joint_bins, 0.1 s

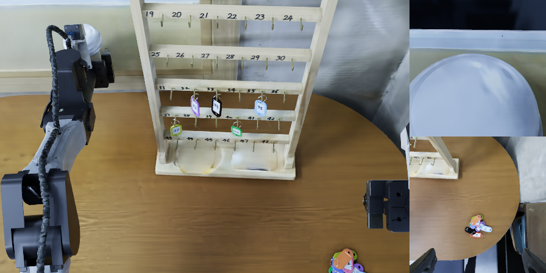R joints -13 77 97 -83 -7 -12, 275 -273 302, 47 1 -89, 1 -100 -1, 93. L joints 4 143 113 13 0 0, 702 278 130, 95 6 -30, 7 -100 0, 79. Camera -2 -2 947, 51 2 -86, 1 -100 -2

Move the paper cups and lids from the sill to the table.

128 128 128 128 128 128 255 128 128 128 128 128 127 213
